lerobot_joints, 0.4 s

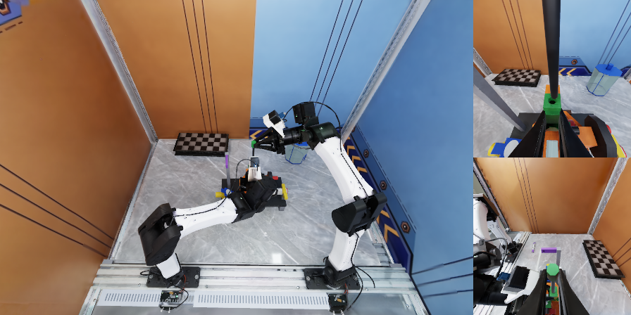R joints 19 110 123 -55 -68 -39, 358 -13 391, -4 96 -26, 100 4 -1, 16. L joints -60 96 69 -1 -58 -24, 344 -1 248, 97 2 -24, 2 -100 1, 18. Camera -131 52 897, 64 1 -77, 1 -100 -1
{"right_j1.pos": 19.1, "right_j2.pos": 109.6, "right_j3.pos": 122.8, "right_j4.pos": -54.9, "right_j5.pos": -68.0, "right_j6.pos": -38.6, "right_grip.pos": 17, "left_j1.pos": -60.5, "left_j2.pos": 96.3, "left_j3.pos": 69.0, "left_j4.pos": -0.6, "left_j5.pos": -58.0, "left_j6.pos": -24.4, "left_grip.pos": 19}

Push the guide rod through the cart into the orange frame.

{"right_j1.pos": 18.6, "right_j2.pos": 106.6, "right_j3.pos": 114.9, "right_j4.pos": -45.9, "right_j5.pos": -69.4, "right_j6.pos": -35.3, "right_grip.pos": 0, "left_j1.pos": -60.5, "left_j2.pos": 96.3, "left_j3.pos": 69.1, "left_j4.pos": -0.6, "left_j5.pos": -58.1, "left_j6.pos": -24.4, "left_grip.pos": 0}
